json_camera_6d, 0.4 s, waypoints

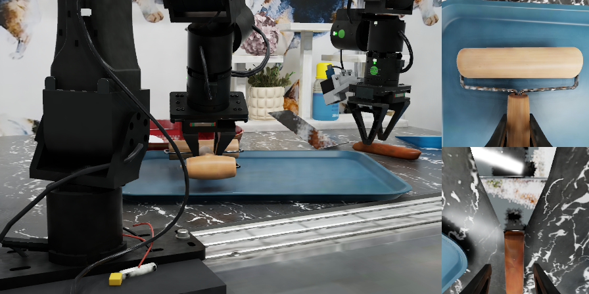R 267 -20 945, -5 97 22, 70 -12 70, 51. L -21 15 778, -4 84 54, 99 -1 10, 23. Camera 187, 0 -98 -18
{"right": {"position": [0.267, -0.020, 0.945], "rotation": [-0.710, -0.188, 0.679, 0.703, -0.124, 0.701], "gripper": 0.051}, "left": {"position": [-0.021, 0.015, 0.778], "rotation": [-0.093, -0.545, 0.833, 0.995, -0.014, 0.102], "gripper": 0.023}}

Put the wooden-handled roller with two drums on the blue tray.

{"right": {"position": [0.260, 0.001, 0.958], "rotation": [-0.715, -0.207, 0.667, 0.696, -0.126, 0.707], "gripper": 0.050}, "left": {"position": [-0.022, 0.027, 0.783], "rotation": [-0.090, -0.542, 0.835, 0.995, -0.005, 0.103], "gripper": 0.052}}
